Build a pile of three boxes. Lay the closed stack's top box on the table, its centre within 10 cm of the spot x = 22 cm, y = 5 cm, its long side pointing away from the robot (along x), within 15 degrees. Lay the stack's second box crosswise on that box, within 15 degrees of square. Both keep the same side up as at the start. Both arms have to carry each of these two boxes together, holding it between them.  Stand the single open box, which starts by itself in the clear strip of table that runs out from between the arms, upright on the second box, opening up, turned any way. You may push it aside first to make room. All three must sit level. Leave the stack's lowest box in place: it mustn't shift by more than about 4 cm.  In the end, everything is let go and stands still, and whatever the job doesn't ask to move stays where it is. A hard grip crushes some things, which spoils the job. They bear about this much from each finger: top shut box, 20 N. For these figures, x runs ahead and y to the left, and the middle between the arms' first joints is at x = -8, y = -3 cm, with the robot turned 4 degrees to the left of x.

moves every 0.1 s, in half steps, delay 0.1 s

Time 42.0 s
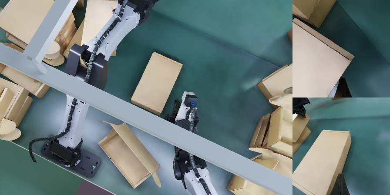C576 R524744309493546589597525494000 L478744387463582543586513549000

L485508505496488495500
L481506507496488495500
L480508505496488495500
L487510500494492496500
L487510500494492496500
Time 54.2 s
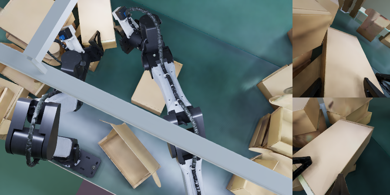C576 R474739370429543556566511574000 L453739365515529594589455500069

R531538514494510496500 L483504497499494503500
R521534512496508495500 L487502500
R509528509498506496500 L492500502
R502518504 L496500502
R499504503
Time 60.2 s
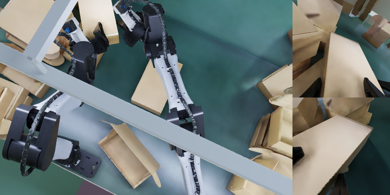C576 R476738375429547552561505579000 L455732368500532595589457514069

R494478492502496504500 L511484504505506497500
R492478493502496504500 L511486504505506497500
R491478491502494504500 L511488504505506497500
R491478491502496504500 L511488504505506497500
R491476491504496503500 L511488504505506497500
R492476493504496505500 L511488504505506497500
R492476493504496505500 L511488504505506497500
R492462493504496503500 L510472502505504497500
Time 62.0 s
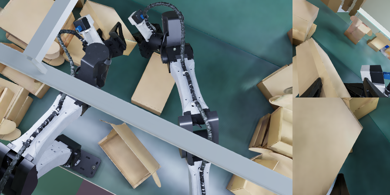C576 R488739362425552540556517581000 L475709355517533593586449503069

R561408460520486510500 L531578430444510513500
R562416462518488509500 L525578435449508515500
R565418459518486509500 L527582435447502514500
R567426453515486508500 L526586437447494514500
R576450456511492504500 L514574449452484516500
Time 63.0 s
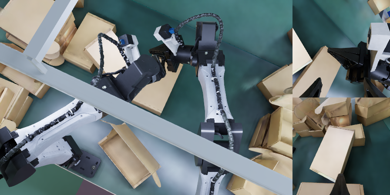C576 R504730344412540525534520592000 L506715330538568563581442513069

R589510445495496494500 L490556478476456515500
R593516443496492491500 L493558479481456516500
R591524440495488489500 L493560481487454515500
R582532444493488490500 L486558489492456517500
R569564445487492491500 L472572502499460521500
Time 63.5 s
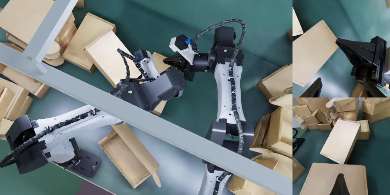C576 R515729336410540518526517595000 L519720319536576553575442532069

R560584450485494492500 L461584516506464522500
R549586464487498491500 L449588524509470524500
R545588473487502491500 L442596527509476529500
R550568488492506488500 L431584523505480535500
R556546502500508487500 L424572516502484537500
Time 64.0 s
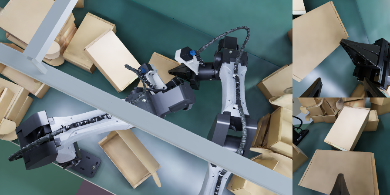C576 R519739330409540512520518596000 L521730314533579551572444541069

R563528517502510486500 L418556505502484537500
R567524521499510487500 L411552493503486539500
R558494521496508491500 L417520488501488535500
R548466513492506493500 L422486490500490529500
R535444499488504497500 L431458499502490523500
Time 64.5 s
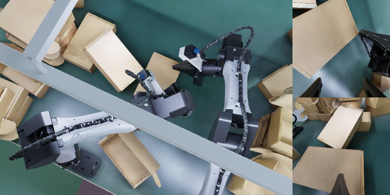C576 R522738336410540516521510597000 L519733310529583548575449543069

R526434490484504499500 L443440505502492519500
R527464483479506499500 L443466511504490522500
R532498478477508498500 L440500517504488527500
R533524480476508496500 L434528520505488531500
R534526484480508494500 L436532523507488530500
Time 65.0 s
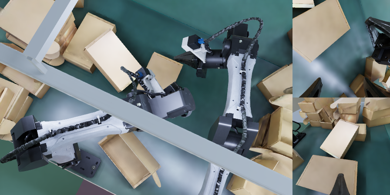C576 R522726337409538516520508598000 L519721306533583545574448543069

R534526484480506494500 L441530525509486529500
R535526486480506494500 L442528527509486529500
R530526488484506494500 L446526527510488526500
R526520494490504493500 L456522525510490522500
R518512496497502493500 L468516522509492515500
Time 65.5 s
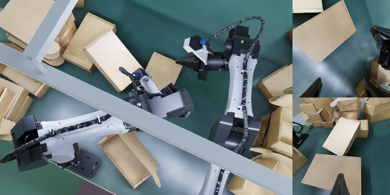C576 R524728336409538515522515596000 L515724306527585545576453544069

R505506497 L482508517507494510500
L493502512504496505500
L499502507
hold
hold
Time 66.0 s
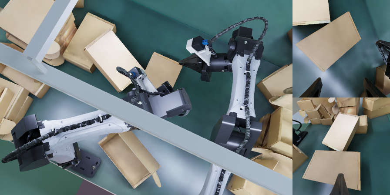C576 R526729335410541515523516596000 L511725309520585549578456545069

L504498498
L504498498
L504498498
L504498498
L504498498
L504498498
L504498498
L504498498
L504498498
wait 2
R481510516497504499500 L482500513498506501500
R461520529494506496500 L461504525496510502500
R440530541489510492500 L440506537495518504500
R425530548485512487500 L428506536495528504500
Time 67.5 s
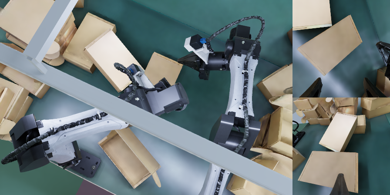C576 R524731338411542516525517595000 L508726312519586547578458546069

R430526553484516485500 L434502533495536503500
R437518558485520483500 L439504531492544506500
R442524560482524480500 L444506531490550507500
R457522553484522481500 L459506521492546506500
R453528555484522481500 L453514513489548510500
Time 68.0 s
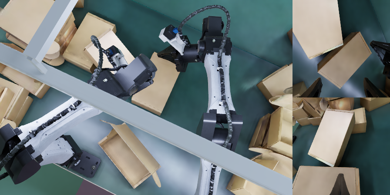C576 R509737346416551516532524592000 L492727322521589540585463539069

R449536557483524482500 L446518508485552511500
R462534546483522483500 L455518499487544510500
R461540536484520485500 L455526499487542510500
R466542527487518486500 L464532495488540508500
R470542525490518487500 L467536496488536508500
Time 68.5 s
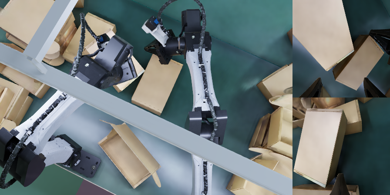C576 R499743353422560517542530585000 L482729327522593530593470523069

R470536525492514488500 L465538496488530508500
R475526523496512491500 L479530492491528504500
R482522519498510492500 L488528493493524503500
R488520512499510494500 L494528492494518501500
R490520511500508496500 L497528493494516501500
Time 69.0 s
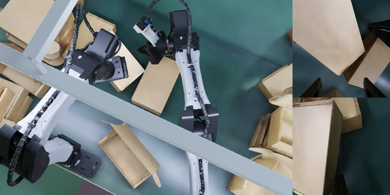C576 R493749354427566517549533581000 L476734329522595523596475513069

R488522508500506496500 L495528494496512500500
R487516506502506495500 L496524497497512499500
R487518506502506495500 L497522499499510498500
R488516503500504496500 L500520500499510498500
R491508504503504496500 L502516499499508498500
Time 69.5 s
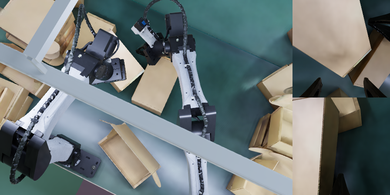C576 R492753355428567518551533580000 L475738328521596519597477509069

R496506502 L502512499499506498500
R497504504 L504508498
R500506500500504496500 L502508499
R502506499500504496500 L502508499
R502504499500504496500 L503508496
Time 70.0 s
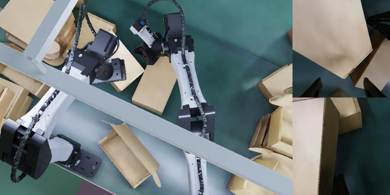C576 R491753355428566519551533580000 L475739329521596518597477508069

R503504501500504496500 L503506496
R502504499 L501504497
R502504499
R502504499
R502504499
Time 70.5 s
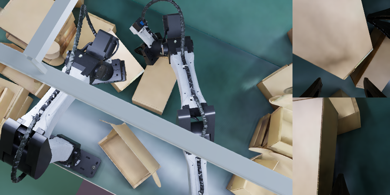C576 R491753356429567521552531579000 L475740328522596518597476507069

hold
hold
R501500497 L496510502501500502500
R499498498 L493520503502500504500
R500496500 L490528507503498505500
R498492501501500502500 L489526510503498507500
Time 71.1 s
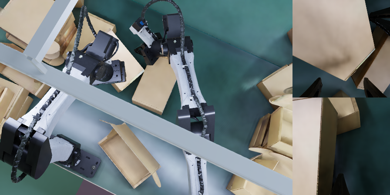C576 R491753356429567521553531579000 L474742328522596517597476506069

R497490499 L493522512505498506500
R497490499 L491518513506498508500
R497490499 L490518511505498506500
R497490499 L490518511503498505500
R496490500 L490518511
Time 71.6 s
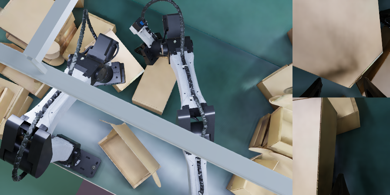C576 R491753356429568521553531579000 L473746328520596518597478507069

R496490500 L492516511
R497490499 L494510507
R497490499 L496504506
R496490500 L495502504
R497490499 L495502504
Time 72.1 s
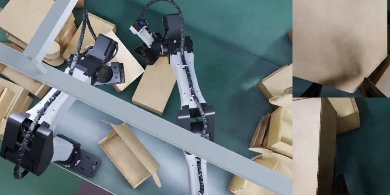C576 R491753356429568521553531579000 L473748329520596518597478507069

R497490499 L495502504
R497490499 L495502504
R497492499 L496502502
R497492499
R498492501
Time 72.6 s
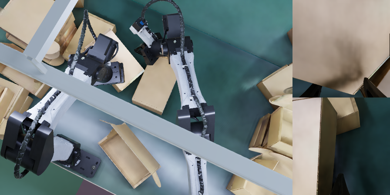C576 R491753356429568521553531579000 L472748330519596519598480507069

R498492501
R498492501
R498492501
R496492502
R496492502
R497492504
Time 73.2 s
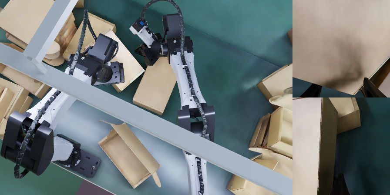C576 R491753355429568520553532578000 L472748330518596519598480507069

R498492505
R498492505
R498492505
R500496504
R502498504
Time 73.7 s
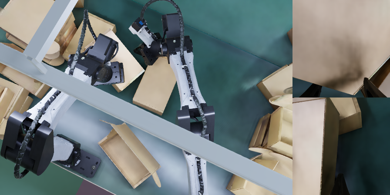C576 R490753355429567520553532579000 L472748330518596519598480507069

R503500505
R503500505
R502500504
R502500504
hold
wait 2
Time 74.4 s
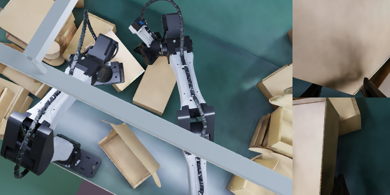C576 R490752356429567521553531579000 L472748330518596519598480507069

hold
R497500493 L504500503
R489500485 L508500507
R482498480 L511500510
R474492477 L514500516
R476490482 L512498516
R478492486501498502500 L516490521507500497500
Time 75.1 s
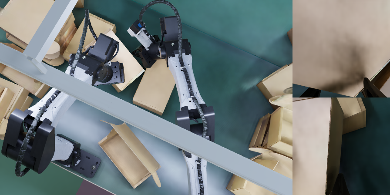C576 R488753353428567520552533579000 L472749330518597518598481508069

R484494490 L520484524509500496500
R488498488499498503500 L522482527510500493500
R487498486 L518484525508500494500
R482494486497494504500 L518484525508500494500
R478492482495494504500 L522484527510500493500
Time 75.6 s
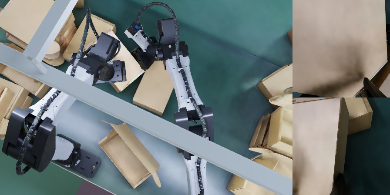C576 R486752352428566520552533579000 L474749331519596520598480506069

R474492477495492504500 L526480532511500490500
R475492479495492504500 L526480532511500490500
R475492479495492504500 L526480532511500490500
R475492479494492505500 L524482533512500492500
R475492479494494505500 L524482533512500492500
R475492479494494505500 L523480531514502491500
R476494478494492505500 L522480529514502491500
R476494478494494505500 L522480529514502491500
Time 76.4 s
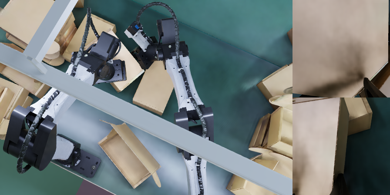C576 R486752352428566521552532579000 L474749332518597519598480508069

R477492480495494504500 L522480529514502491500
R477494480495494504500 L523480527513502490500
R477494480495494504500 L523482527513504490500
R477494480495494504500 L523482527513504490500
R479494479495494504500 L523482527513504490500
R476486482498494505500 L519474526508506485500
R474476488503496505500 L513468527505506478500
R475466489507496506500 L509458524500508471500
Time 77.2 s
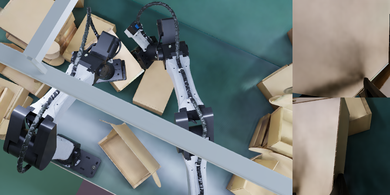C576 R486751352428566521552532579000 L473749332518596520598480508069

R475460489511496504500 L508454516495512465500
R474460488512494501500 L510450507491514462500
R474464488513492499500 L514450498487516462500
R474470488514490496500 L518452492487516462500
R477472489515488495500 L521452488487516462500
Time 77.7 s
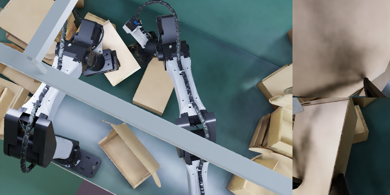C576 R485742353427563527552526581000 L470741337531594516594467511069

R477472489515486495500 L522450485488516464500
R478468490518486496500 L522446485488514466500
R481466491517488499500 L526446485493514470500
R481464491516488501500 L527446483494512474500
R481478491512490501500 L529460482496512478500
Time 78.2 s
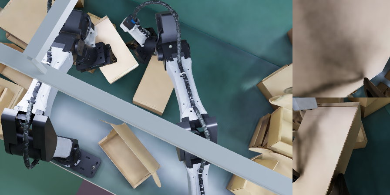C576 R484734353426561530549517586000 L468734337540591510590459512069

R481490491507492501500 L530472484497512479500
R481500491504492500500 L528480485497510479500
R481504491503492501500 L526482485497510479500
R481504491503492501500 L527482487498510481500
R481504491503494501500 L527482487498510481500
